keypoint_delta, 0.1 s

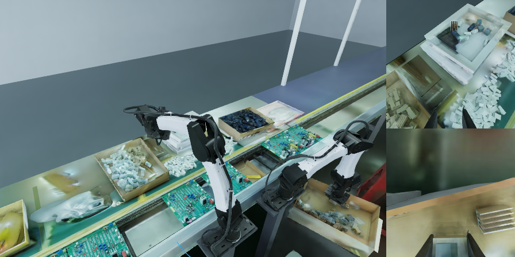R 780 1041 815, 28 94 22, 62 0 -78, 36. L -145 637 887, 11 67 74, 99 0 -15, 27. Camera 824, 0 56 83, 100 0 0

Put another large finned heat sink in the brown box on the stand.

R495507498501502491493502500 L500500500495500501504500499
